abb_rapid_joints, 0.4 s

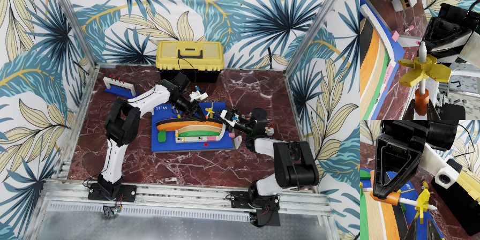R joints 6 85 26 48 -53 -36, 328 -130 162, 48 87 -13, 81 -39 44, 12. L joints -33 121 99 -49 65 -10, 297 -70 162, -40 -83 -39, -31 -28 91, 13. Camera -179 10 979, 50 2 -87, 5 -100 1
T_ROB_R: MoveAbsJ [6.4,85.0,26.1,47.8,-53.5,-36.4], vmax, fine, tool0;
T_ROB_R: g_MoveTo 11.8;
T_ROB_L: MoveAbsJ [-33.2,121.4,98.9,-48.9,65.3,-10.2], vmax, fine, tool0;
T_ROB_L: g_MoveTo 13.2;

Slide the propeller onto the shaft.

T_ROB_R: MoveAbsJ [6.3,73.8,35.3,10.9,-47.1,-34.9], vmax, fine, tool0;
T_ROB_R: g_MoveTo 10.9;
T_ROB_L: MoveAbsJ [-30.9,121.0,110.3,-82.3,44.3,23.1], vmax, fine, tool0;
T_ROB_L: g_MoveTo 0.0;
